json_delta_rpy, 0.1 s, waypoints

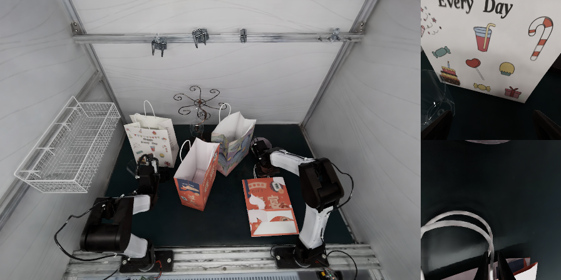R 383 -255 36, 26 -33 -91, -1 -94 34, 11. L 383 318 92, 89 10 -44, 11 -99 1, 94. Camera -124 65 890, 65 -2 -76, -2 -100 1

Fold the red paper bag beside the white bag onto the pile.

{"right": {"position": {"x": -9.6, "y": 20.2, "z": 60.0}, "rotation": {"roll": 4.9, "pitch": -3.8, "yaw": 4.0}}, "left": {"position": {"x": 0.1, "y": 0.0, "z": 0.2}}}
